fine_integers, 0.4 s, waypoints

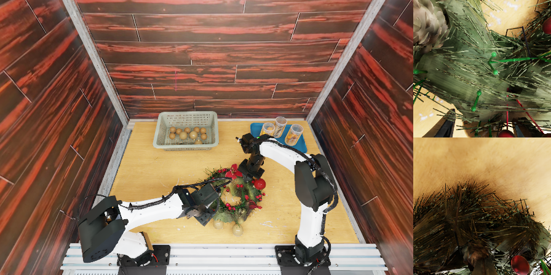R 296 -122 67, -18 17 -97, -62 -79 -3, 0. L 159 74 56, 23 -22 -95, -72 -70 -2, 66. Camera -126 55 892, 64 1 -77, 0 -100 -1
29639,-12165,6733,-28536,9766,3415,0,15918,7449,5579,27580,-11670,4625,6591

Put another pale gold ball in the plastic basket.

29674,-12913,3750,-29028,9815,3338,58,15572,7544,5058,27439,-11552,4619,6614
